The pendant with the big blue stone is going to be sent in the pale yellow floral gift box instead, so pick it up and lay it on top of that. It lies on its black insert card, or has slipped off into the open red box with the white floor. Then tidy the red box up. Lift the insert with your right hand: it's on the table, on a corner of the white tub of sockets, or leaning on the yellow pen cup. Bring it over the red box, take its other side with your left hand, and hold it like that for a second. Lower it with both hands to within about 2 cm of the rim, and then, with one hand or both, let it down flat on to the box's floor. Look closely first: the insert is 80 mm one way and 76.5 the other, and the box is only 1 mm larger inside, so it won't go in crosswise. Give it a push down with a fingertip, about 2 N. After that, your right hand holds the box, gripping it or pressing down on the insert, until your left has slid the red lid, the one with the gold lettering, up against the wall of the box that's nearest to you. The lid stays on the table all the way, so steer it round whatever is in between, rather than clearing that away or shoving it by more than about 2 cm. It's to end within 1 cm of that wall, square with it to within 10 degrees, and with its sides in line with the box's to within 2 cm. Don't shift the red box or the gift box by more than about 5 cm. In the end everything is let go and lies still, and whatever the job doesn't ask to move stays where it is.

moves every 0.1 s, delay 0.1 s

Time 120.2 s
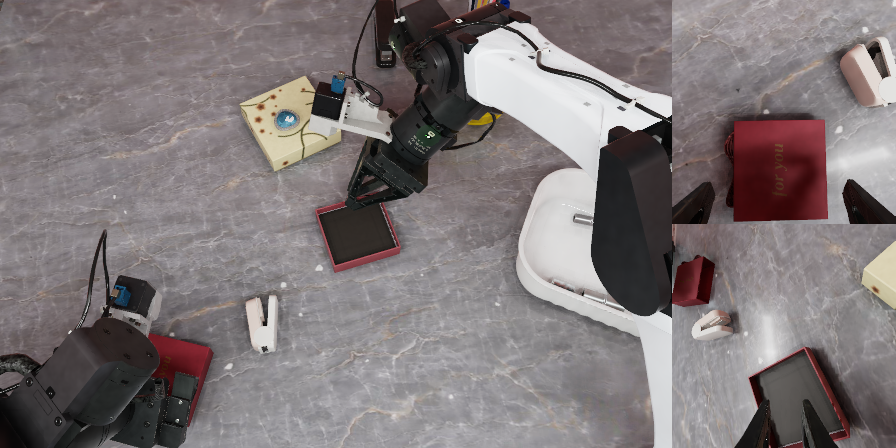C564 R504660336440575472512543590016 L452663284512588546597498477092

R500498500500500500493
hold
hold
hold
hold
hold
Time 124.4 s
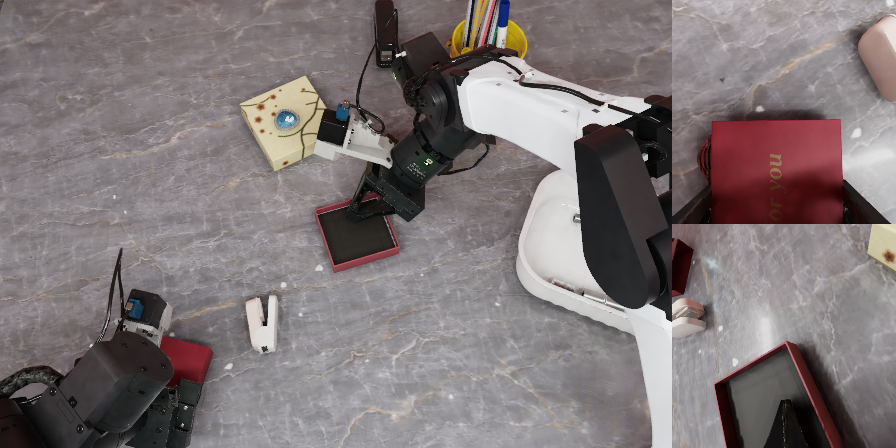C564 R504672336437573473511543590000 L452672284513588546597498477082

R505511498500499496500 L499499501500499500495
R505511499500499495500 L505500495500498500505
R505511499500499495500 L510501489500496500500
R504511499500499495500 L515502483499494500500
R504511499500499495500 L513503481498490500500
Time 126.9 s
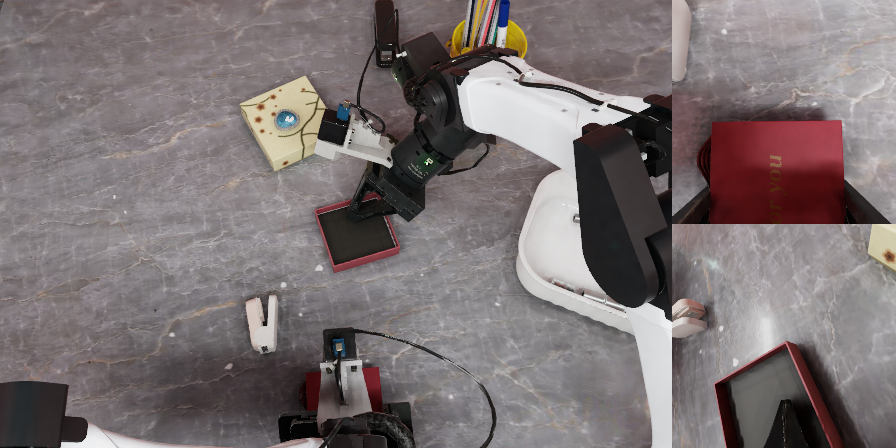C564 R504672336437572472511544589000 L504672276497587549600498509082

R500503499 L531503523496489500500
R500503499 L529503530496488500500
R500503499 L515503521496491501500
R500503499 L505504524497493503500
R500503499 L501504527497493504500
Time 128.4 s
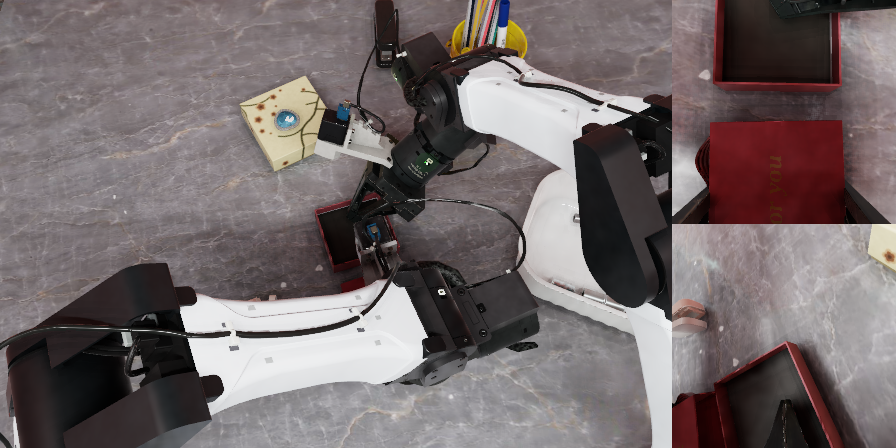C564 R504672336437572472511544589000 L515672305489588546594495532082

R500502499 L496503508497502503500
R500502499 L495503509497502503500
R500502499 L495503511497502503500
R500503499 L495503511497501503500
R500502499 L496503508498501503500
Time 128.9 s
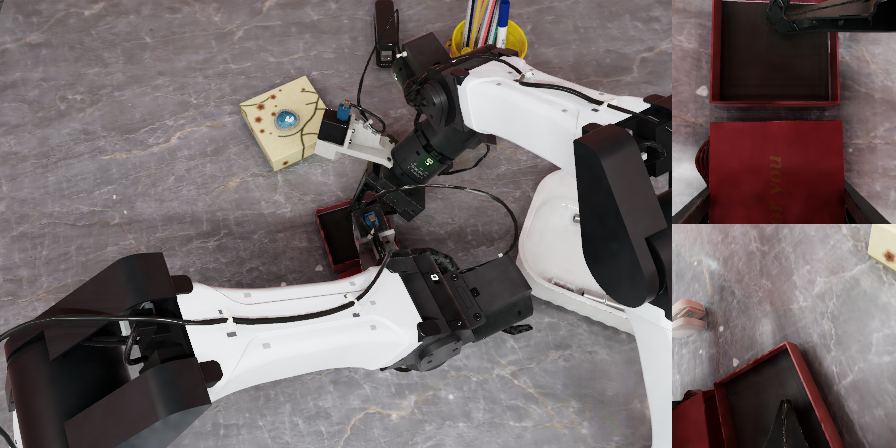C564 R504672336437572472511544589000 L514672308489588546595495532082

R500502499 L497503504498501503500
R500503499 L497503502498502503500
R500503499 L497503502498502503500
R500502499 L497503502498501502500
R500502499 L497503502497501502500
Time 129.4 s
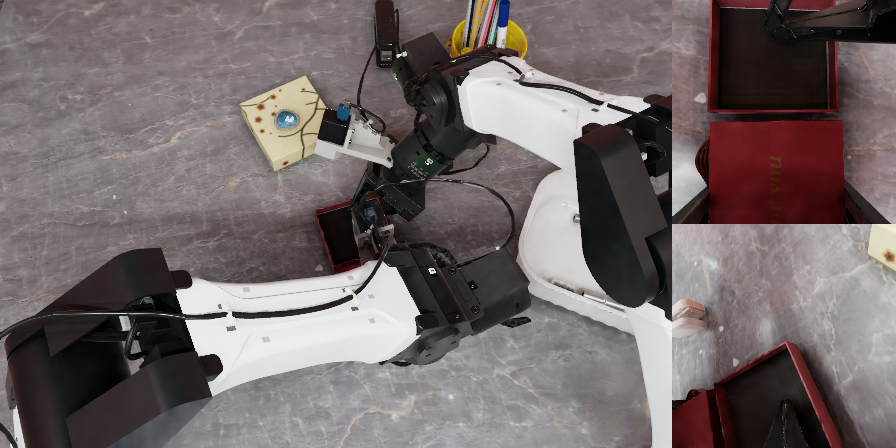C564 R504672336437572472511544589000 L514672309489588546595495531082

R500503500 L497503502497501503500
R500502500 L496503502497501503500
R500503499 L496503502498501503500
R500502499 L497503502498501503500
R500502499 L497503502498501503500
R500503500 L496503502497501503500
R500503499 L497503502498501503500
R500503499 L496502504498501503500
R500502499 L495501505498501503500
R500502499 L495500507498501503500
R500503499 L494499508498501503500
R500503499 L495499506498501502500
R500503499 L497499504498501502500
R500503499 L497499504498501502500
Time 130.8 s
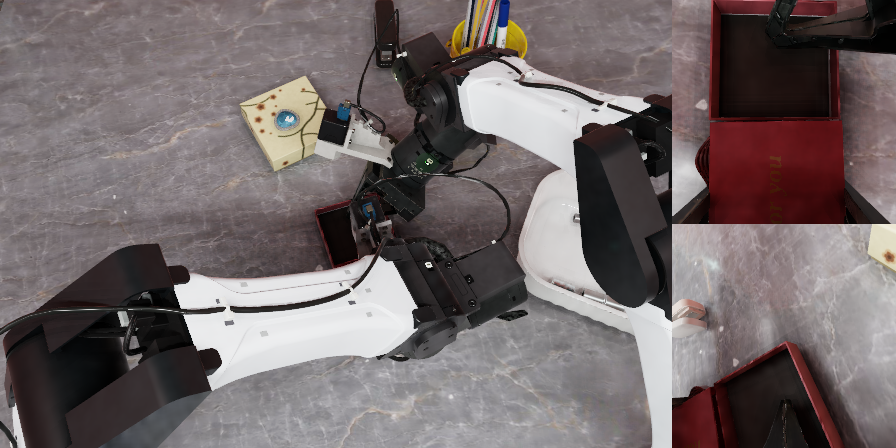C564 R504672336437572472511544589000 L513672311489588546595496531082

R500503499 L497499504498501502500
R500503499 L497499504498501502500
R500502499 L497499504
R500503499 L497499504
R500502499 L497499503
R500503499 L497499503
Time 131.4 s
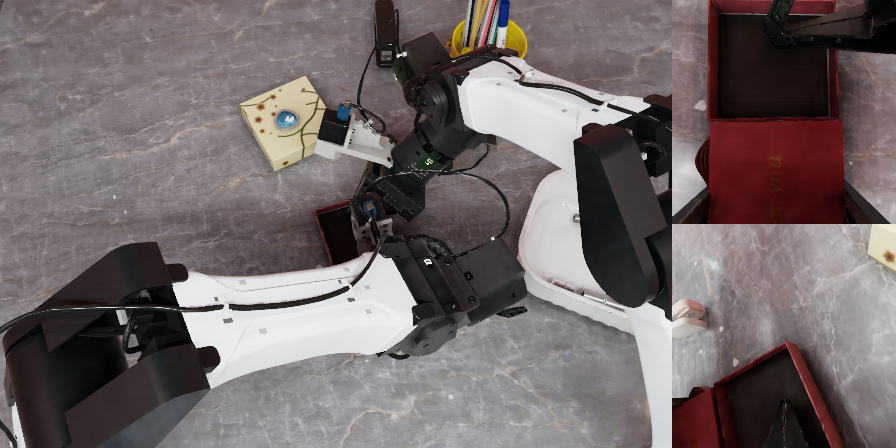C564 R504672336437572472511544589000 L513672311489589545595496531082

R500502499 L497499503
R500502500 L497499503
R500503499 L497499503
R500503499 L497500503
R500503499 L497500503
R500503499 L498500503
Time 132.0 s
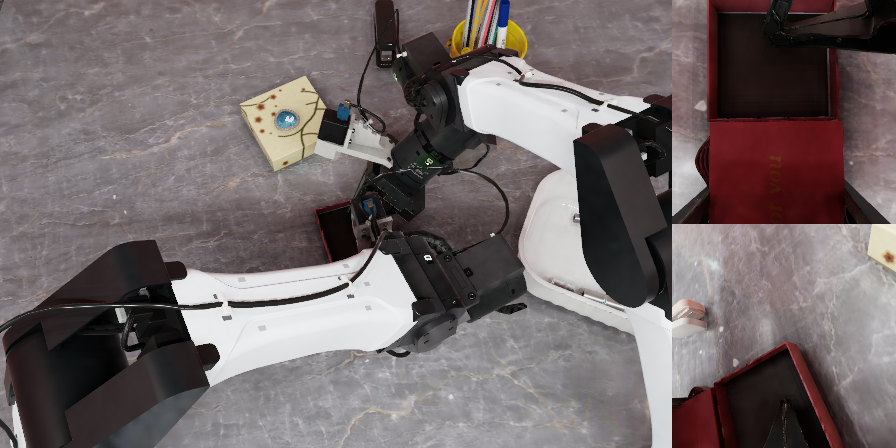C564 R504672336437572472511544589000 L513672311489589544595497530082

R500503499 L498499503
R500503499 L498499503
R500503499 L498499503
R500503499 L498499503
R500503499 L499500502501499501514
R500503499 L500500500501499501512
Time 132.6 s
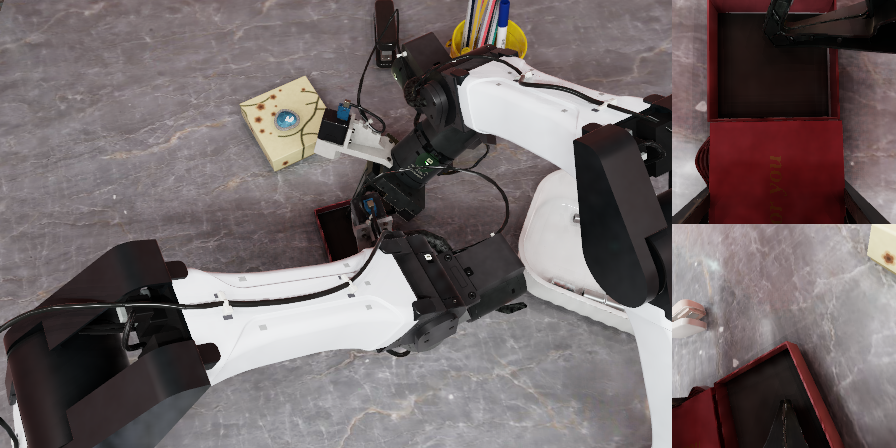C564 R504672336437572472510544589000 L513672311489589544595497530083

R500502499 L501497499501500501508
R500503499 L500496496
R500494500500500497500 L502487489
R499485500500500495500 L503479483
R498485501500500495500 L504456479
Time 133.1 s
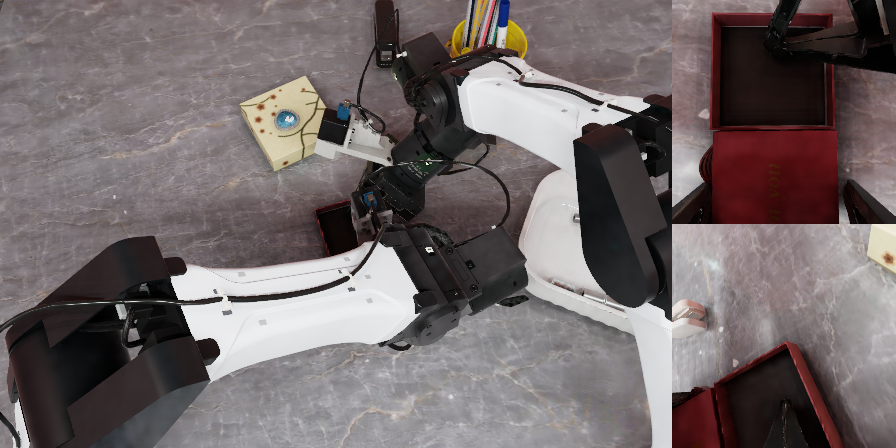C564 R504672336437573472511543590000 L513670312487589544595498531093

R499486501500500497500 L503437475
R499486501 L482431481503504499500
R499486501 L459435488505506499500
R499486501 L431458493506509502500
R499486501 L420479500507512504500
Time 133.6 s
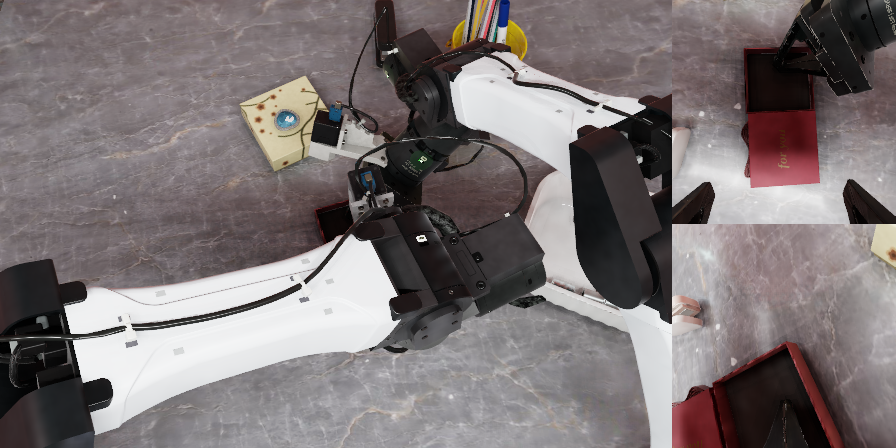C564 R504672336441576472512542590000 L512652308491588547596496527093

R498487502 L419494504507515504500
R498487502 L427496507509517501500
R497487502500501503500 L434492510511519499500
R497487502500501503500 L437491511512520498500
R499460503500501503500 L463505514509518498500
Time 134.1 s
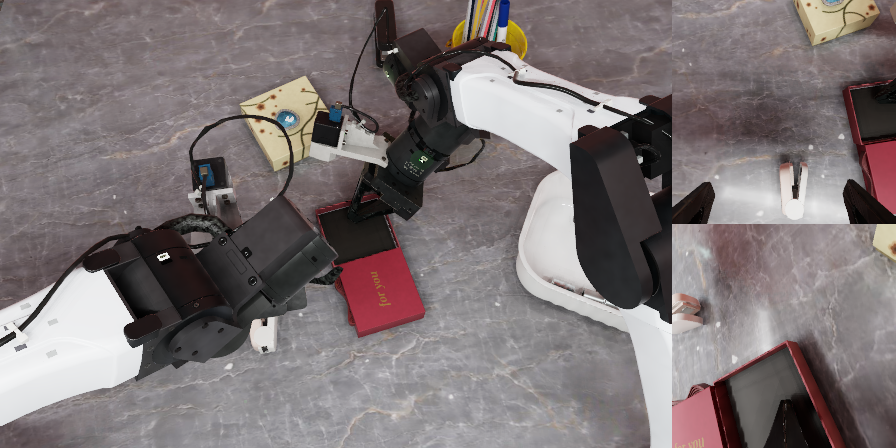C564 R505672336442577472512542590000 L471648309490583555599501516093

R500434503500501503500 L490520516506517498500
R510414506501504504500 L512521512503515498500
R520406505501506505500 L518513507502512497500
R545420507500511504500 L517499505504508494500
R563435513501515505500 L514497503503506494500
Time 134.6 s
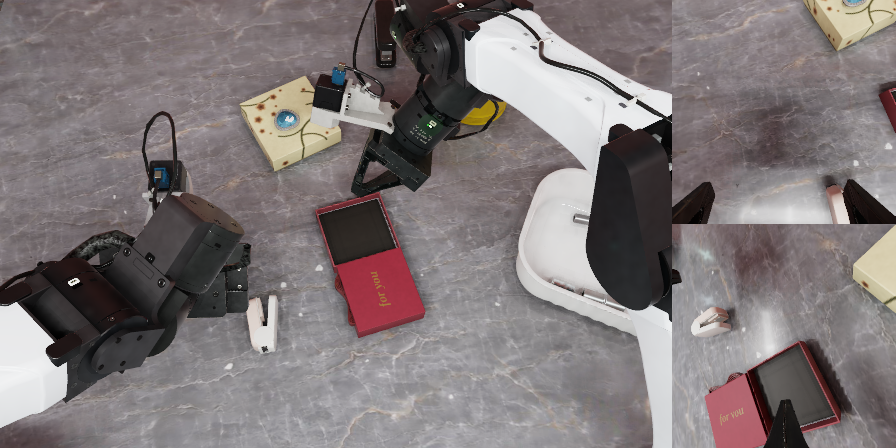C564 R506659337443577472515543589000 L461653312494581559600504504093

R547468514501512505500 L512499500502504494500
R521495514502507505500 L510500499501503495500
R498500507502501505500 L509500499501503495500
R488495503503498505500 L509500498501503495500
R491490503503499505500 L509500498501503495500
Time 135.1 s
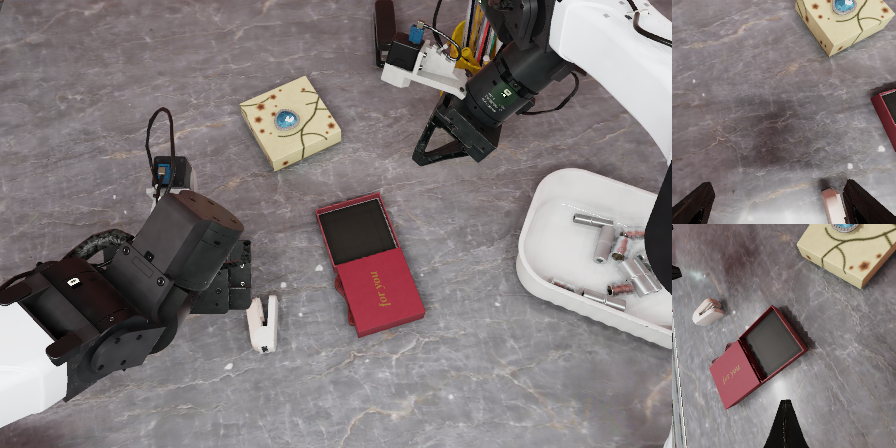C564 R523652344440578480528544585000 L462652314496579561600503502093

R494486504504500506500 L509500498501503495500
R494484504504500506500 L509501498501503495500
R494484504504500506500 L509500498501502494500
R495484503504500505500 L509500498501502494500
R495484503504500505500 L509501498501502494500
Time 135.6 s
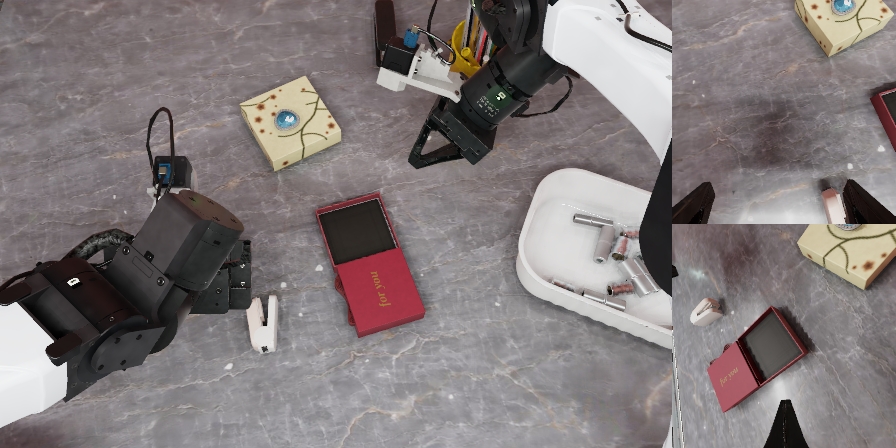C564 R522653344440578480528544585000 L462652314496579561600503501093

R495484503503500505500 L509501498501502495500
R495484502503500506500 L509501498501502495500
R495484502503500506500 L509501498501502495500
R494484502503500506500 L509501498501502495500
R495484502503500506500 L509501498501502495500
R496487502503500504540 L509501498501502495500
R497490501502500503540 L509501498501502495500
R498493501501500502540 L508501497500502495500
R498495500501500502540 L506500498500502496500
R498497500500500502540 L504498499501501497500
R498495500500500502527 L503498499
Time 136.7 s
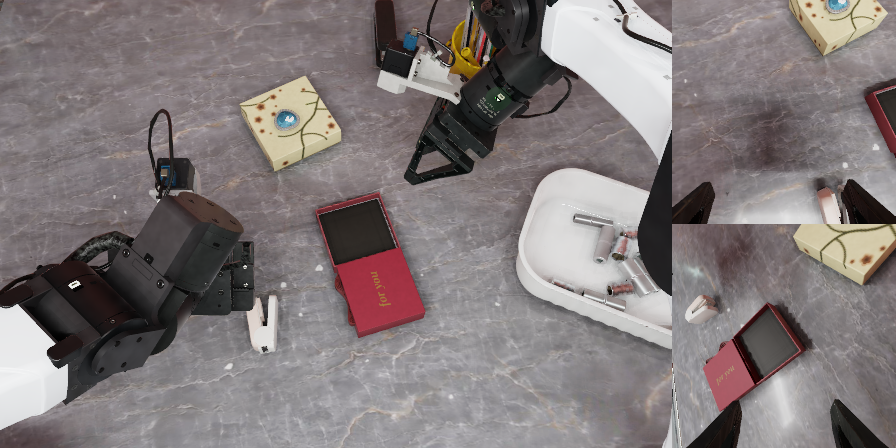C564 R523654344442579480529543585074 L463653314499579561600501500093

R497493500501500503511 L502498499
R496490500501500503500 L502498499
R495487500501500504500 L502498499
R495487500502500504500 L502498499
R495487500501500505500 L502498499
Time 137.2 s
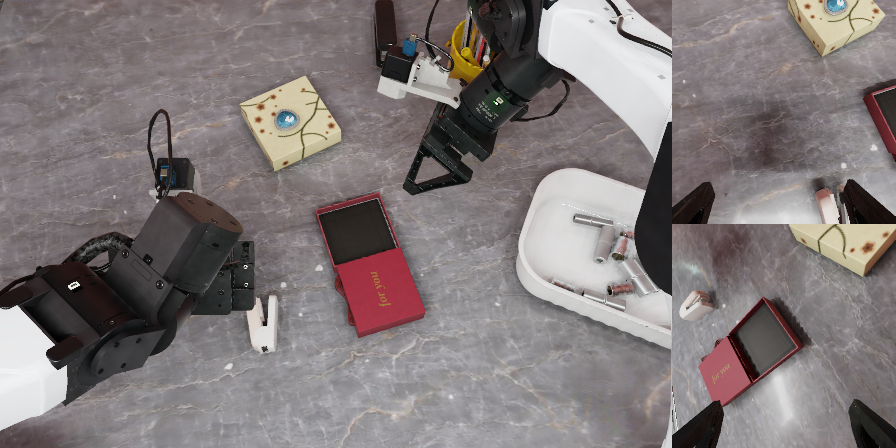C564 R524656344444580479530544585092 L463653314500579561600500500093

R495487500501500505500 L502498499
R495486500501500505500 L502498499
R495486500501500505500
R495486500501500505500
R495486500501500505500
R495486500501500505500
R495486500502500505500
R495487501502500504500
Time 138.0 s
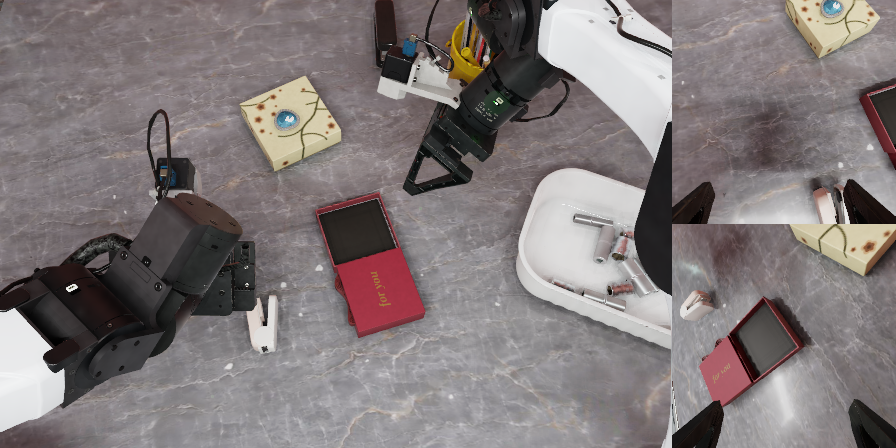C564 R524656344443579478529544585092 L464652314501579562600500500093

R496488501502500504500
R496488501502500503500
R497488501502500503500
R497489501502500503500
R497489501502500503500
R497489501502500503500
R497489501502500503500
R497489502502500503500
R497489502502500503500
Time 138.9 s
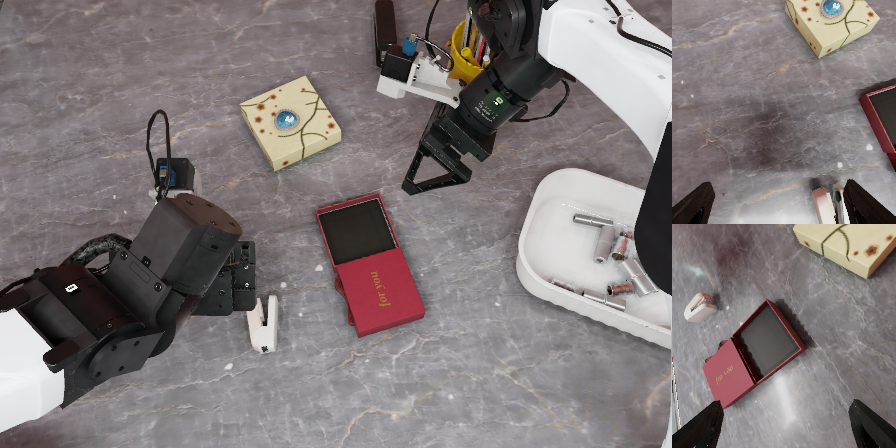C564 R523655343442578478529545585092 L464652314501579562600499500093

R498490502503500502500
R499491501
R499492501
R499492501
R499492501
R499492501
R499492501
R499492501
R499494501
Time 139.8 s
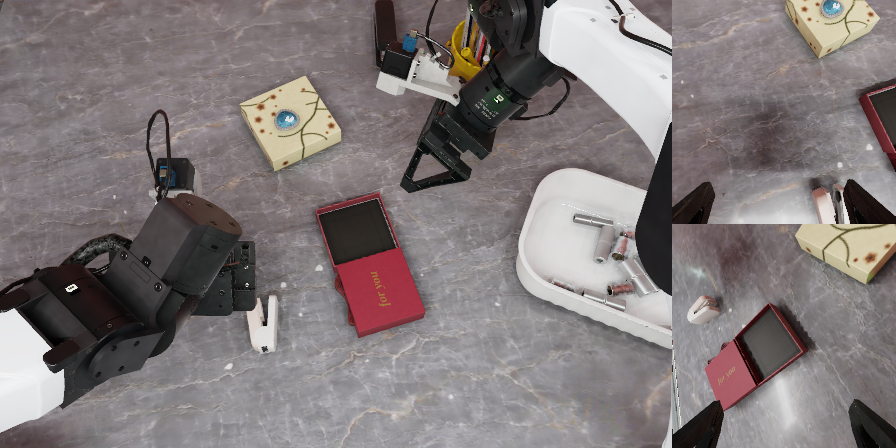C564 R523654344441578479528545585092 L464652314501579562600499500093

R499497501
hold
R500502500
R500502500
R500502500
R500502500
R500502500
R500502500
R500503500
R500502500
R500502499
R500502499
R500502499
R500502499
R500502499
R500502499
R500502499
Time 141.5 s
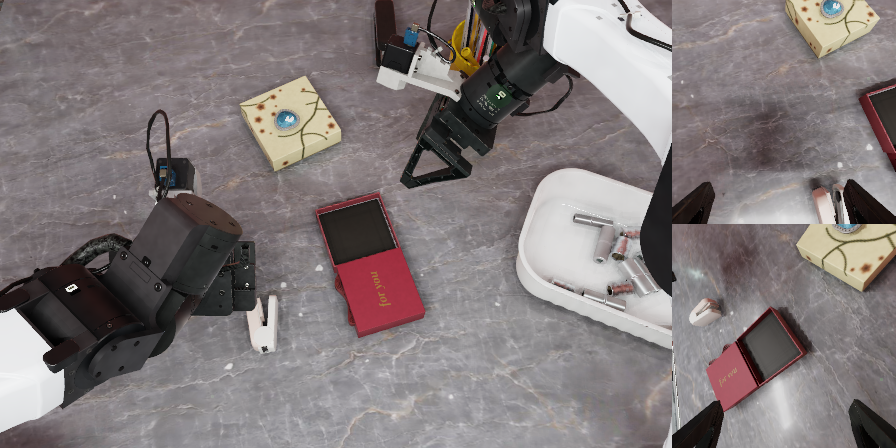C564 R522652344440578480528543586092 L464652314501579562600499500093

R500502499
hold
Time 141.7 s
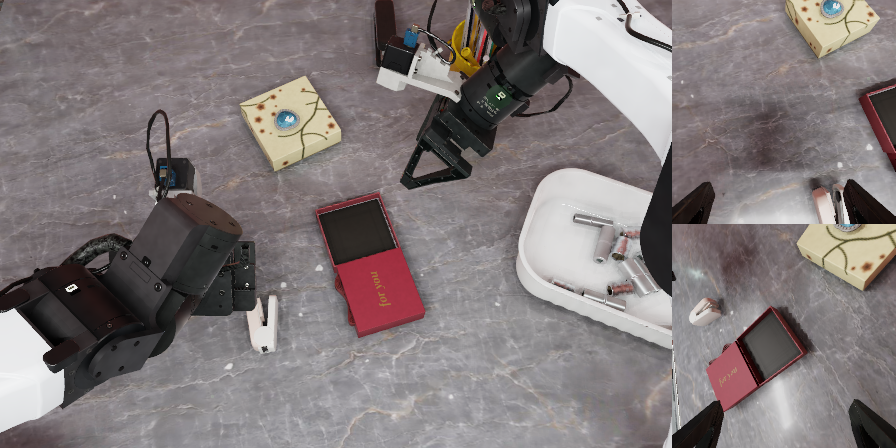C564 R522653344440578480528543586092 L464652314501579562600499500093

done
